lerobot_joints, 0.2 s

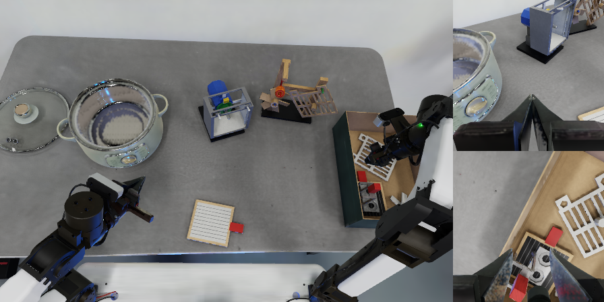R joints -27 107 105 -86 -12 -52, 327 -441 155, 8 17 -98, 39 -91 -13, 37. L joints -31 40 28 -14 -2 0, 251 156 175, 78 -43 -45, -49 -87 0, 0. Camera 15 -4 852, 42 -6 -90, -1 -100 6
{"right_j1.pos": -27.3, "right_j2.pos": 106.7, "right_j3.pos": 104.9, "right_j4.pos": -85.8, "right_j5.pos": -12.1, "right_j6.pos": -51.6, "right_grip.pos": 42, "left_j1.pos": -31.3, "left_j2.pos": 39.8, "left_j3.pos": 28.5, "left_j4.pos": -14.0, "left_j5.pos": -2.4, "left_j6.pos": -0.1, "left_grip.pos": 0}

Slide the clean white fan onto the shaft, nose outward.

{"right_j1.pos": -29.9, "right_j2.pos": 114.0, "right_j3.pos": 114.2, "right_j4.pos": -94.4, "right_j5.pos": 4.7, "right_j6.pos": -62.7, "right_grip.pos": 42, "left_j1.pos": -31.3, "left_j2.pos": 39.8, "left_j3.pos": 28.5, "left_j4.pos": -14.0, "left_j5.pos": -2.4, "left_j6.pos": -0.1, "left_grip.pos": 0}
